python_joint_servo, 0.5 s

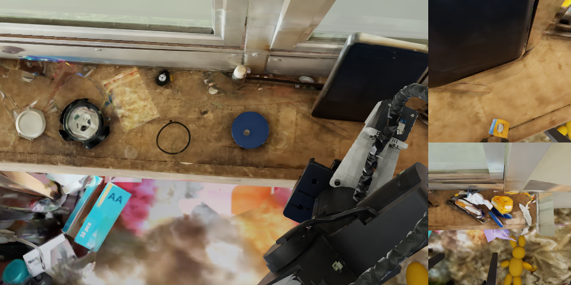R joints -13 77 98 -84 -6 -11, 271 -275 319, 47 0 -88, -1 -100 -1, 93. L joints -48 102 53 -12 -14 -23, 296 -39 38, 50 -19 -85, -36 -93 0, 11. Camera 238 105 726, 12 0 -99, 7 -100 1
right.servo_j([-0.231, 1.337, 1.711, -1.472, -0.107, -0.194])
right.gripper.move(0.093)
left.servo_j([-0.838, 1.786, 0.930, -0.205, -0.246, -0.401])
left.gripper.move(0.011)

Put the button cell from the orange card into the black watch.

left.servo_j([-0.839, 1.847, 0.947, -0.157, -0.239, -0.406])
left.gripper.move(0.010)
